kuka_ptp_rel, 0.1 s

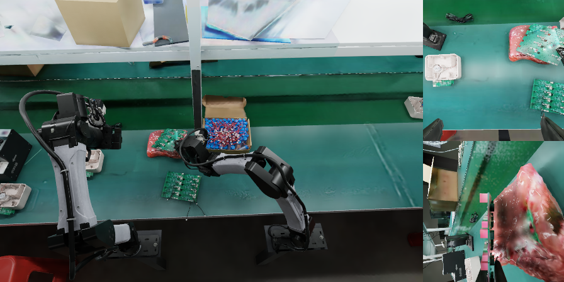R joints 53 126 79 20 15 87, 390 147 104, 72 55 -43, -23 -40 -89, 5. L joints 12 76 99 -85 5 12, 271 351 326, 49 1 -87, -2 -100 -2, 92. Camera -168 34 985, 54 -3 -84, -4 -100 1

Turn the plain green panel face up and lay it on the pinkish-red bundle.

R: PTP_REL {A1 0.02, A2 0.19, A3 0.24, A4 0.03, A5 0.17, A6 -0.04}
R: GRIP(0.0)
